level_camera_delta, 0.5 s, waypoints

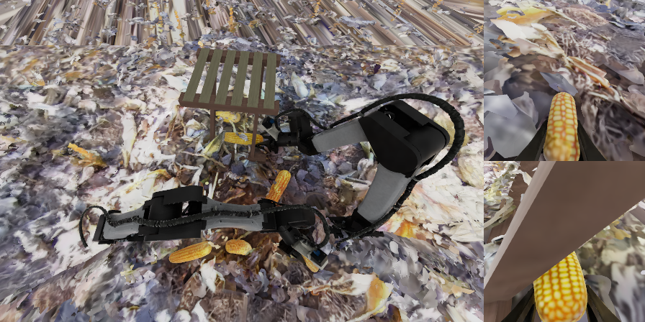R 79 592 384, -83 49 26, 32 5 95, 51. L 213 608 -54, 55 49 -67, -76 -2 -65, 29. Camera 621, 1 90 44, 100 -1 0

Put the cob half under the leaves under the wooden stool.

R495508499501503499513 L445450543504491506471
